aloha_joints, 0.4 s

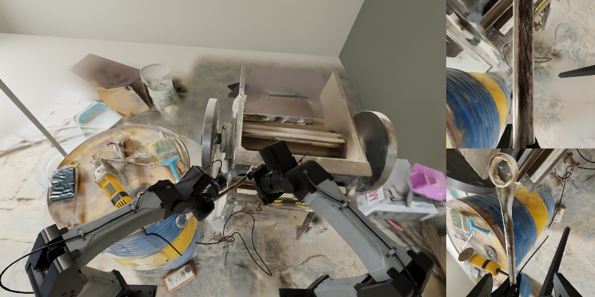R joints 32 83 84 -60 -4 85, 294 -108 229, 38 33 -86, -68 -53 -51, 60. L joints -44 87 69 -43 2 7, 263 42 147, 33 -37 -87, -78 -63 -3, 13. Camera -60 4 838, 64 -1 -77, 2 -100 3
[-0.775, 1.513, 1.197, -0.743, 0.034, 0.116, 0.14, 0.561, 1.454, 1.468, -1.054, -0.074, 1.480, 0.65]

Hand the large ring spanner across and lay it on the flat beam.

[-0.879, 1.552, 1.279, -0.697, -0.028, 0.058, 0.00, 0.579, 1.568, 1.319, -0.817, -0.045, 1.500, 0.59]
